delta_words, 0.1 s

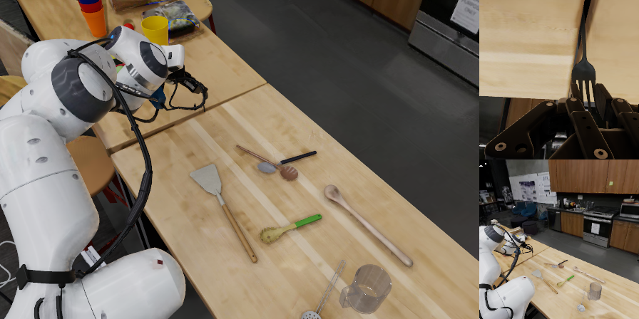R -120 825 1015, 57 75 34, -55 4 83, 24. Camera 919, 0 75 66, 100 0 0

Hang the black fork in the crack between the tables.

R right 7 down 33 away 13 tipaway 2 tipleft 2 close 24
